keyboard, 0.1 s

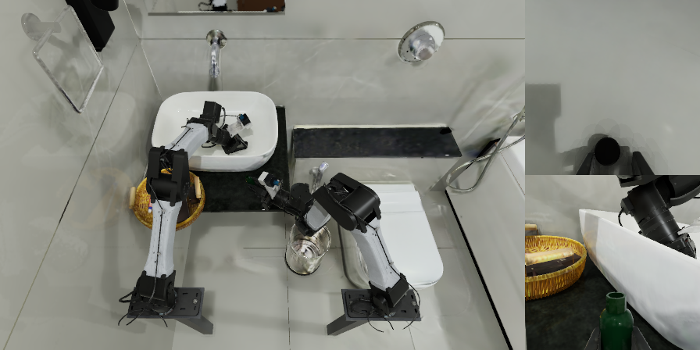R -41 817 514, -85 0 53, 52 -12 84, 22. L -85 851 713, 62 72 30, 44 -1 -90, 29. Camera 905, -1 83 56, 100 1 0

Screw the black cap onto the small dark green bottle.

R> x11 L> d1 f1
